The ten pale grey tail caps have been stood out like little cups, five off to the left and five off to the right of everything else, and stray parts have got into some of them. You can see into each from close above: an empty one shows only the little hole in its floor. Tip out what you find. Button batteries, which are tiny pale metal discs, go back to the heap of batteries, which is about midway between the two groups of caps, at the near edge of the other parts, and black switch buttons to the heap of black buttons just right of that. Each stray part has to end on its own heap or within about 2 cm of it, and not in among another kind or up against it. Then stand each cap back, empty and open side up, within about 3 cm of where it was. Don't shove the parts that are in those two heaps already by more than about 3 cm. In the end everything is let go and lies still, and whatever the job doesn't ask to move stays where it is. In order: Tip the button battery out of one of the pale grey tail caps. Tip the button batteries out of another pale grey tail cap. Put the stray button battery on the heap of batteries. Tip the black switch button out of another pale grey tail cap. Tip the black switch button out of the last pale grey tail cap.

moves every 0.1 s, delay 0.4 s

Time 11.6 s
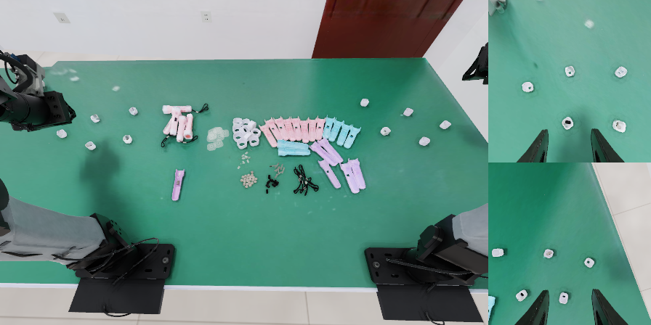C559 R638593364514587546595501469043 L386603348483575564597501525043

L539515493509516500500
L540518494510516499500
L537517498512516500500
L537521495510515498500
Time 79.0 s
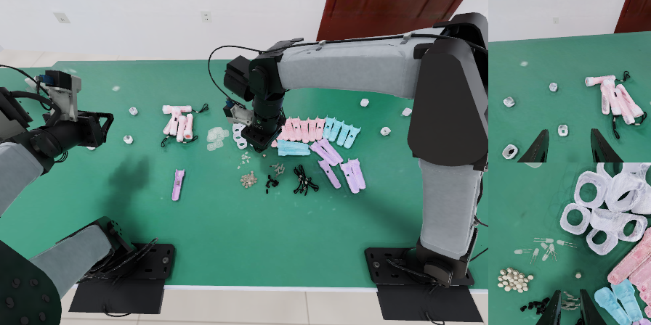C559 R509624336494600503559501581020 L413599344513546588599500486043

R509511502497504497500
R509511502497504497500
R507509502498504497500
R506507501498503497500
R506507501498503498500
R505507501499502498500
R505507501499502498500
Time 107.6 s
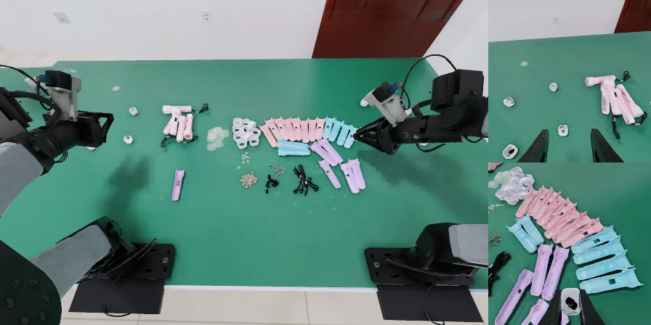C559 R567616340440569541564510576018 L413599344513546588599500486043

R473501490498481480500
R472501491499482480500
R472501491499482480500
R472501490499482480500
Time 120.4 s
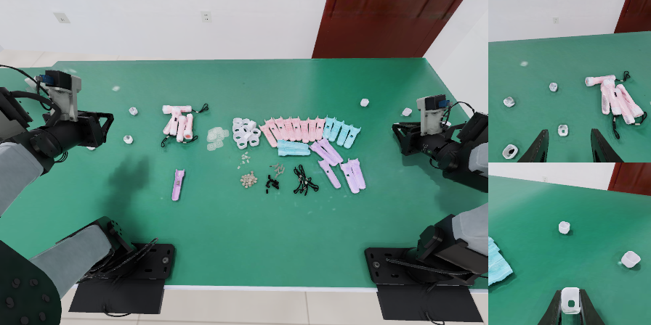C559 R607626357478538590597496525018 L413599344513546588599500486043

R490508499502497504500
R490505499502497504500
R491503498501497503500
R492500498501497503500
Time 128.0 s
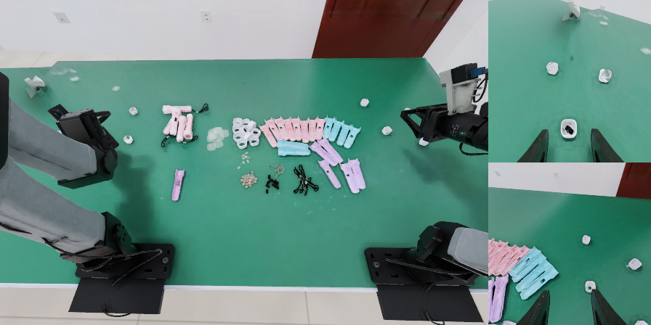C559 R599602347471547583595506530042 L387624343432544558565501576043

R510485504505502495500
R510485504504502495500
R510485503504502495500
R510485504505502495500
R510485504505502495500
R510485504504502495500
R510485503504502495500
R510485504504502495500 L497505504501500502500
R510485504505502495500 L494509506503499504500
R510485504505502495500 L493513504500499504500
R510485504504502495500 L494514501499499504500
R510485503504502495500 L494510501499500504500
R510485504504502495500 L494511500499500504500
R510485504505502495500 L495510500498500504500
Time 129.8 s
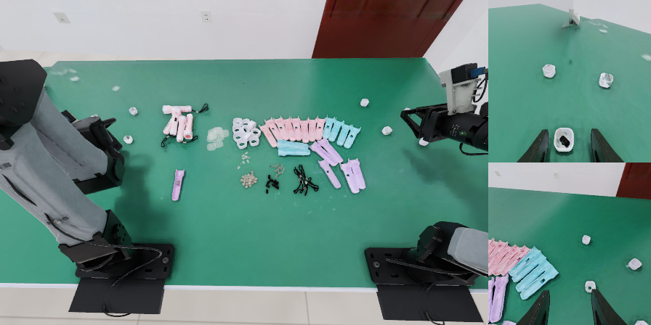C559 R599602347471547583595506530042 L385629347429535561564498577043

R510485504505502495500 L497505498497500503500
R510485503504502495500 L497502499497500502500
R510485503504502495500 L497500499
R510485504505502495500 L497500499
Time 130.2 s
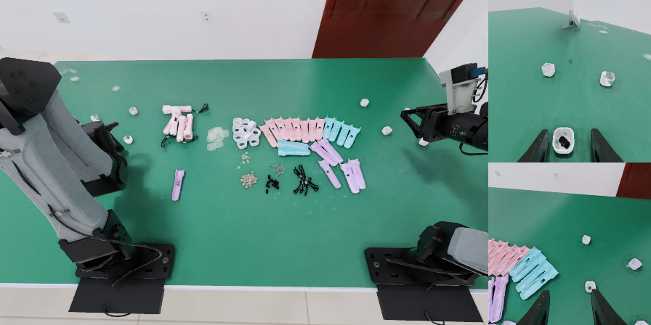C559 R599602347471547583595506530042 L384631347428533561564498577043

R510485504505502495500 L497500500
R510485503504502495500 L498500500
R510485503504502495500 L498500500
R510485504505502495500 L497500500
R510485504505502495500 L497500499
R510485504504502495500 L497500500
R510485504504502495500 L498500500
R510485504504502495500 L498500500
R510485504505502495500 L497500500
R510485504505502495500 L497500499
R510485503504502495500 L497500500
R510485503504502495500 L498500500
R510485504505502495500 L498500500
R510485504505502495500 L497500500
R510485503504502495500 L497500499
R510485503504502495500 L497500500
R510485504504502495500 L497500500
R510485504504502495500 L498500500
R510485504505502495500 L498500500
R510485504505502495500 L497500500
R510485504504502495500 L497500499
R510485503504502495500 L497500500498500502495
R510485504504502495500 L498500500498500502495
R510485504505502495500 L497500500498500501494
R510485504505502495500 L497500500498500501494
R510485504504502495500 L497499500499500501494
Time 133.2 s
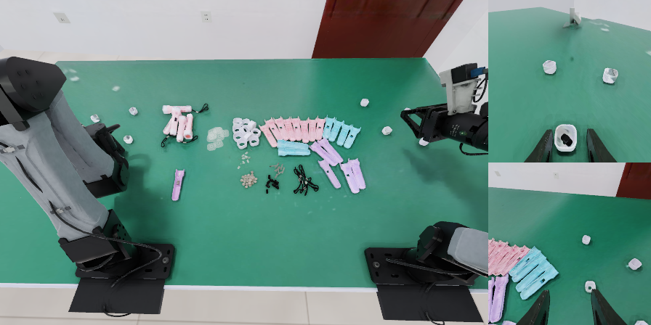C559 R599602347471547583595506530042 L384632347427533560564500577033

R510485504504502495500 L497498500499500502494
R510485503504502495500 L497499500499500501494
R510485504504502495500 L497500500498500501494
R510485504504502495500 L498500500498500501494
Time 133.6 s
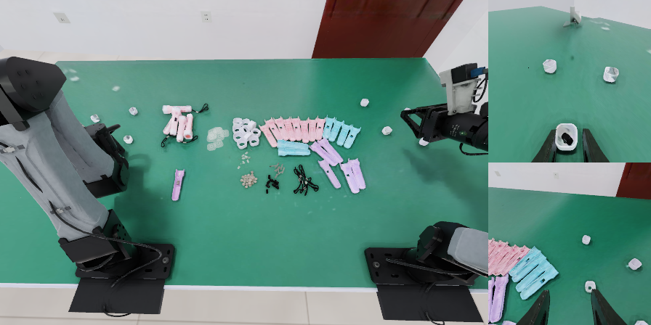C559 R599602347471547583595506530042 L384632347427533560564500577024

R510485504504502495500 L498500500498501501494
R510485504505502495500 L497500500498500501495
R510485504505502495500 L497500500498500501495
R509487503504502495500 L498487501500501504507
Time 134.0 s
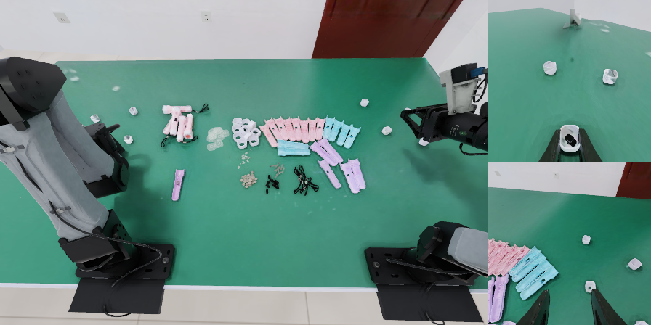C559 R599602347471547583595506530042 L384631347427532560564499577018

R509488503504502496500 L497475503503501507500
R509488503504502496500 L502455503505504509500
R509488503503502496500 L507439504508507511500
R509488503503502496500 L519445502504514507500
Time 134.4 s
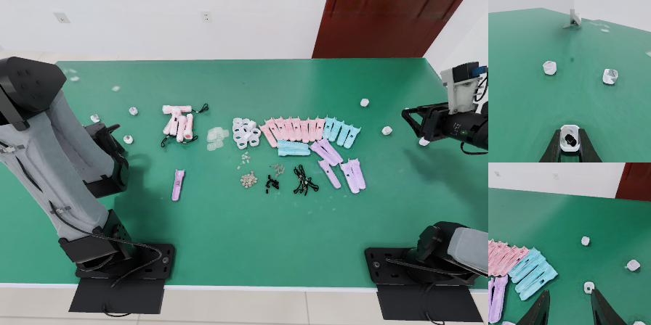C559 R599602348471546584595505530042 L384631347427532560564500577018

R509488503503502496500 L532463501499521502500
R508490502503502496500 L540478500495525498500
R508490502503502496500 L543483502496528496500
R508490502503502496500 L544487502496529496500
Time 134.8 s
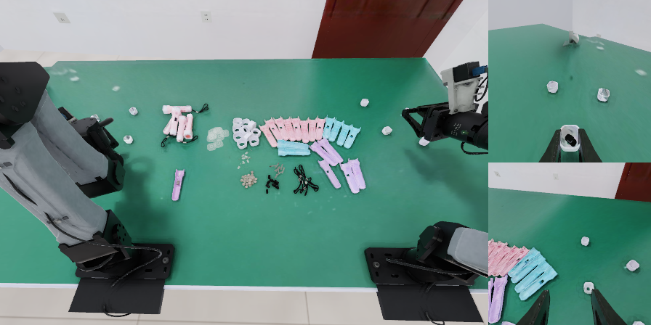C559 R599601348471546584595505530042 L385617346427524564566500575018

R508491502503502496500 L545490502495529495500
R508491502503502496500 L546492502493529496500
R508491502503502496500 L547491502494529496500
R508491502503502496500 L546488503495529497500
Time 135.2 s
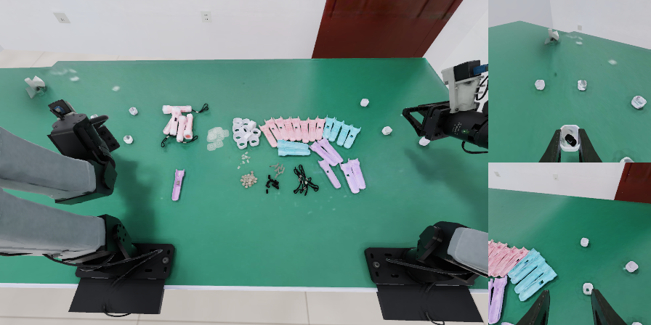C559 R599601348471546584595505530042 L396614343444534576581502559018

R508491502503502496500 L545484504496529498500
R507492502502502497500 L544479506497529499500
R505493502502501498500 L544475507498529499500
R503496501 L544476506497529500500
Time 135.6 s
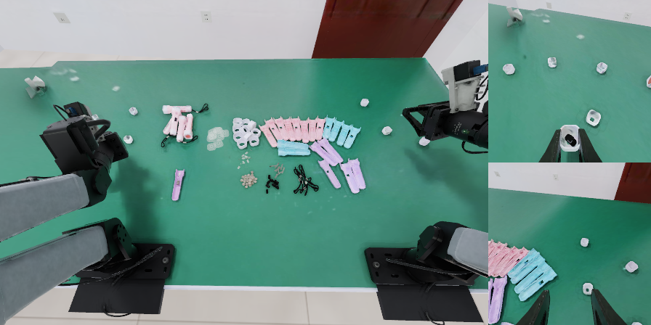C559 R600601348472546584595504530042 L409619339467551580593501537018

R502498500 L544477505497529500500
R501498500 L543477504497529501500
L543477503497529501500
L543478503497529502500
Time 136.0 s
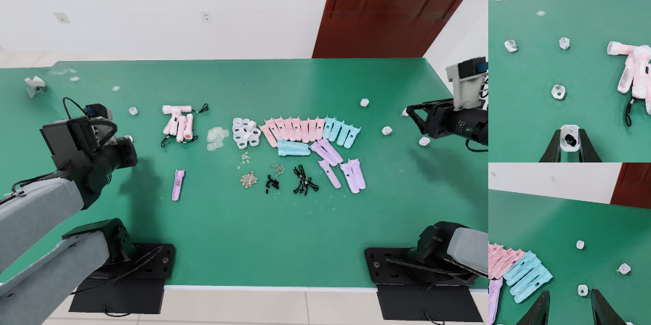C559 R601599348474545585596501529042 L421620336490563577599500513018

L543480502496528502500
L542483500496528503500
L541483500496527503500
L541483500496527504500
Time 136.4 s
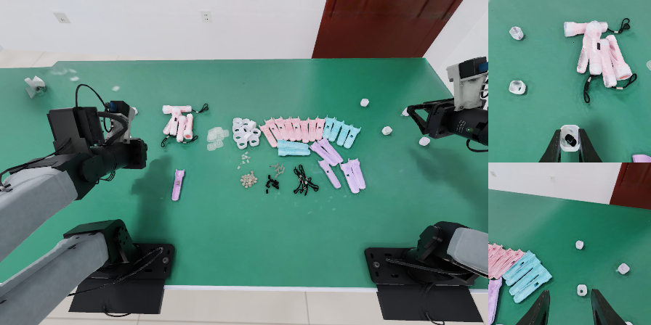C559 R601599348474545586596501529042 L434619334510572569599499487018

L541484499496526504500
L541484499496526504500
L540485499496526504500
L539485499497525505500
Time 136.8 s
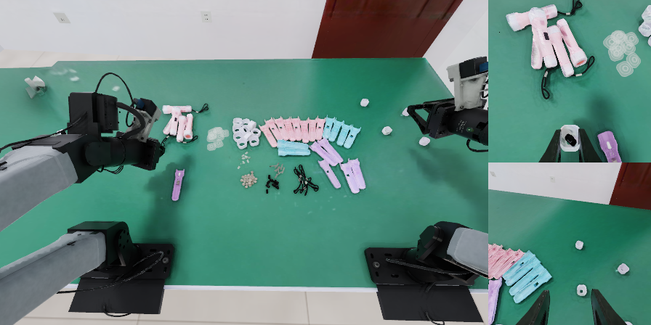C559 R601599348474545586596501528042 L446619332524581554592499461018

L539486499497525505500
L539487499497525506500
L538487499497525507500
L526487502500517504500
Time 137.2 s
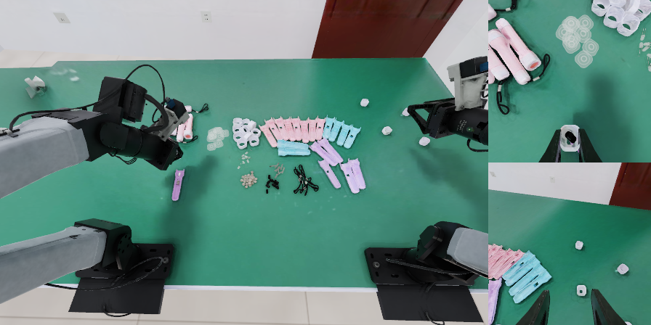C559 R601599348474545586596501528042 L458619329531588537579498439018

L524487504501516503500
L523488502501515504500
L526489502500516504500
L518488504502512502500
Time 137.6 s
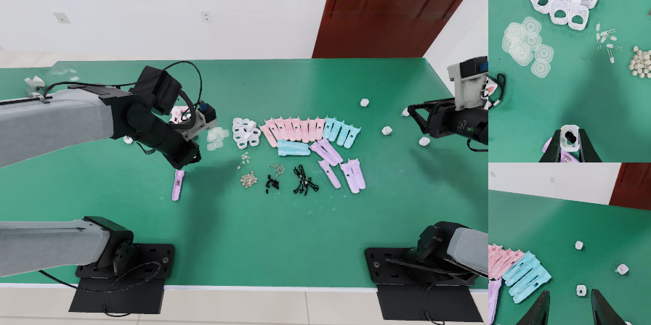C559 R601599348474545586596501528042 L470619326531593522562498422018

L516488505502510501500
L515488504502509501500
L517489503502509501500
L515489503502509501500
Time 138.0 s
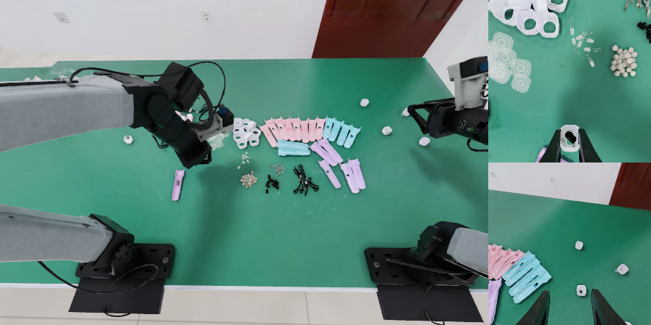C559 R601599348474545586596501528042 L475620325528595515552498415018

L514489504501508501500
L514489504501508500500
L515490504501508500500
L512489504502507499500
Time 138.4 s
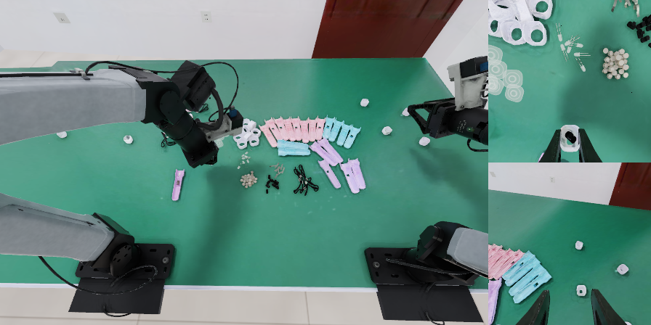C559 R601599348474545586596501528042 L478619324525596512546499411018

L510489505502506499500
L507489505502504498500
L507489505502503498500
L507489505502503498500
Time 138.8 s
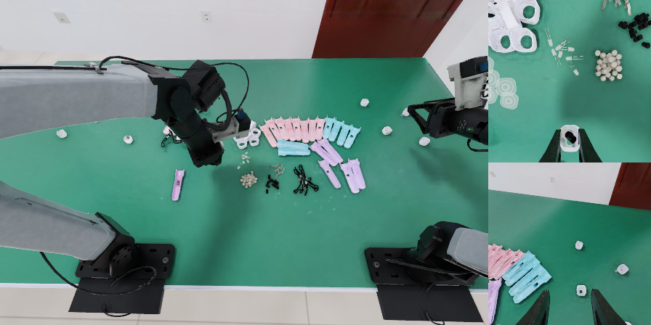C559 R601599348474545586596501528042 L481620324523597509541499409018

L507489504502503498500
L507489505502503497500
L507489505502503497500
L507489505502503497500
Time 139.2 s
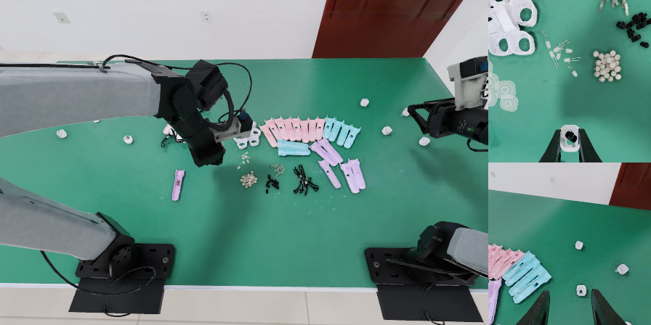C559 R601599348474545586596501528042 L481619324522597509539499408018

L507490505502503497500
L507490505502503497500
L507489505502503497500
L507489505502503497500
L507489505502503497500
L507489505502502497500
L507490504502502497500
L506491503501502498500
L505492503501502498500
L505492503501502498500
L505493502501502498500
L505493502501502498500
L505493502501502498500
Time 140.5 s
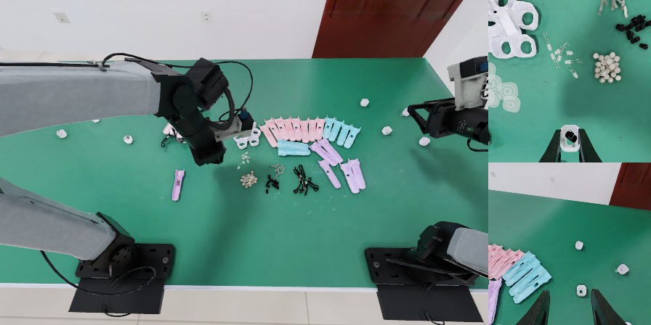C559 R601599348474545586596501528042 L481619324523597509539500408018

L505493502501502498500
L505493502501502498500
L504494502
L503496501
L502498500
L502498499
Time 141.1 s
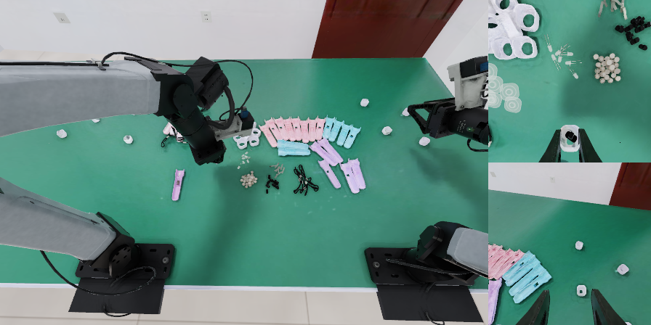C559 R601599348474545586596501528042 L482618325523597510538500408018

L502498499
L514499496498507502500
L525500493497514506500
L534502492497520509500
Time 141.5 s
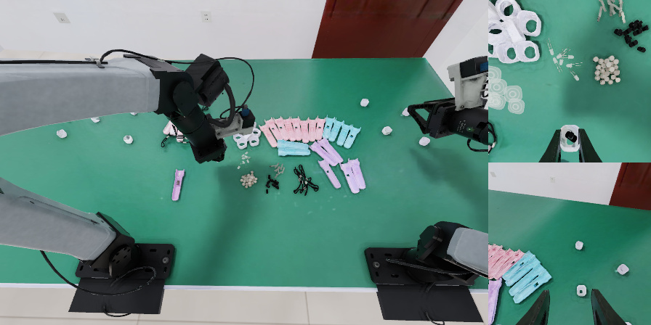C559 R601599348474545586596501528042 L482617325524597510538501407018

L533504493498521511500
L532504495500521512500
L531504496501521512500
L530506496502522512500
L530507497503522512500
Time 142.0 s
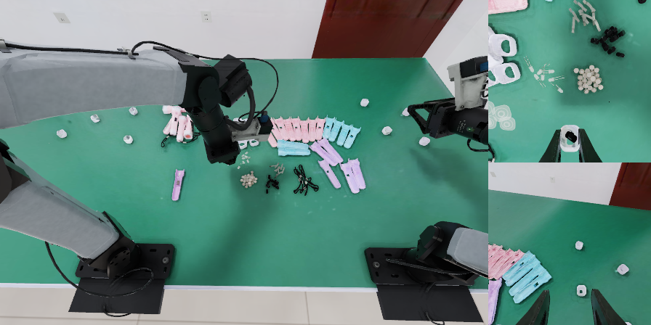C559 R601599348474545586596501528042 L492617322516599501519498402018

L530508497504522512500
L530509497504522512500
L525509498505522512500
L521510500505523512500
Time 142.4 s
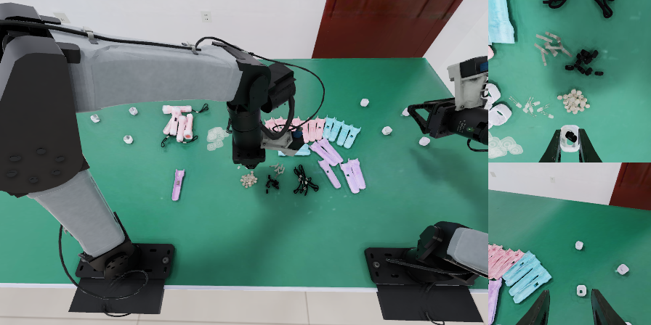C559 R601599348474545586596501528042 L504619319504600498495498400018

L511508503506523511500
L503507505506524510500
L497505506507525510500
L497505506507525510500
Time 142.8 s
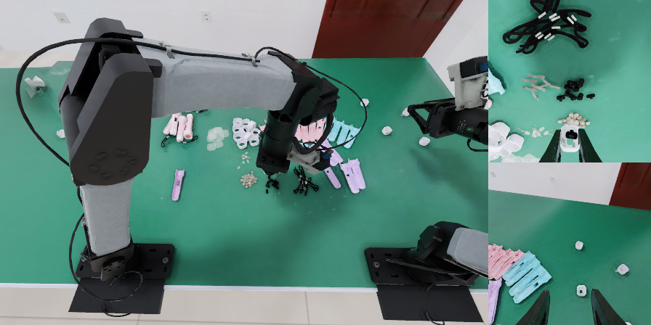C559 R601599348474545586596501528042 L515621316491600501471498404018

L496507506509524512500
L496508506510523514500
L495509506512520515500
L495508507513518515500
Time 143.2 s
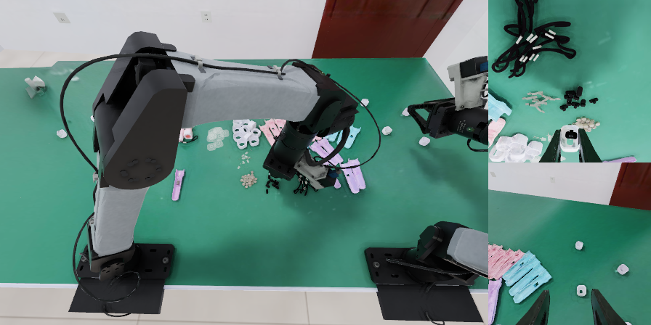C559 R601599348474545586596501528042 L517622316484598509449499414018

L495507508514514515500
L494507508514511514500
L494507508513509513500
L495505508513507511500
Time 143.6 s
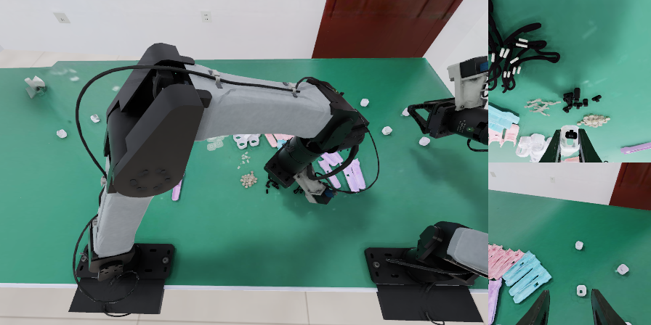C559 R601599348474545586596501528042 L517624316476594523431500428018

L495503508512506510500
L495502507511505509500
L495500506510504508500
L496499506510504507500
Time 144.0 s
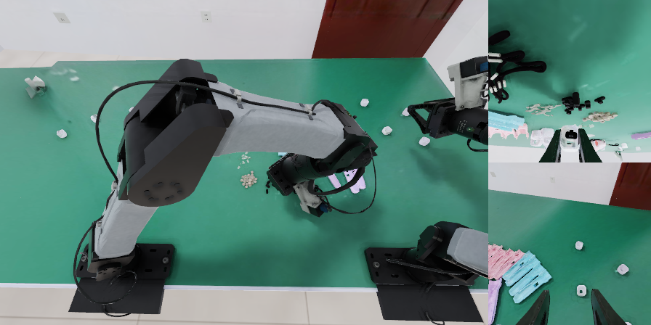C559 R601599348474545586596501528042 L517626317468588536423499436018

L496498506510504507500
L496497506510504507500
L496496505510504507500
L496495505510504506500
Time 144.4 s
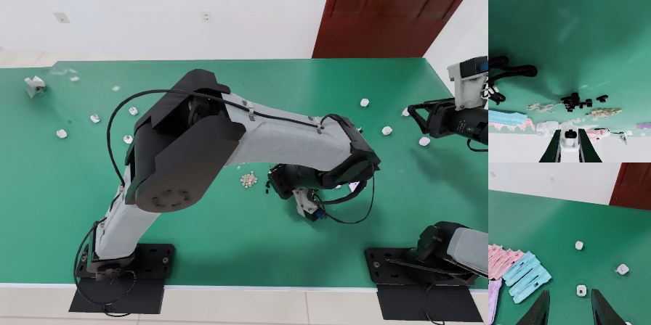C559 R601599348474545586596501528042 L517626317465582545420499440018

L497494505510504506500
L496494505510504506500
L496494505510504506500
L496494505511503506500
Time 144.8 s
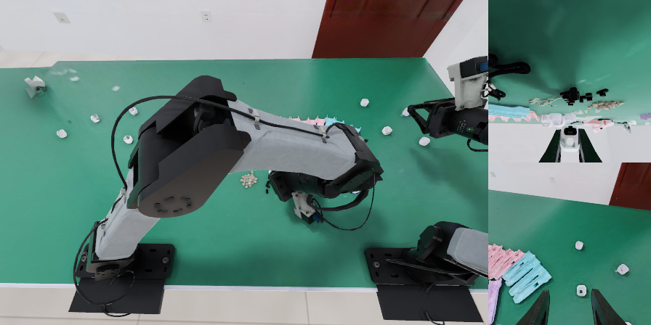C559 R601599348474545586596501528042 L517624318464577553417499445018

L496494505511503507500
L496494506511503506500
L498496506509502504500
L498497505507501502500
